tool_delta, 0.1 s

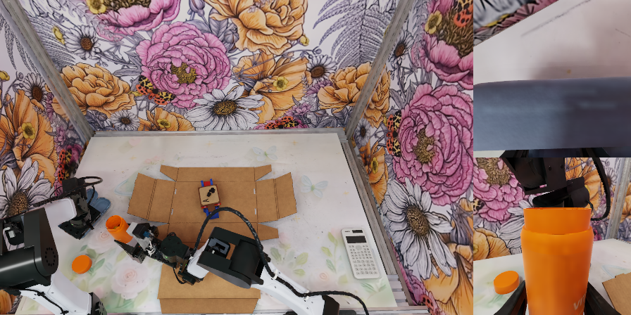R -345 792 351, -92 -15 36, 37 -1 93, 53. L -529 880 418, -37 91 19, 45 0 89, 46. Camera 897, 0 77 63, 100 0 0

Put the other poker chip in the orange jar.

R500500500500500500459 L501501502501499501499
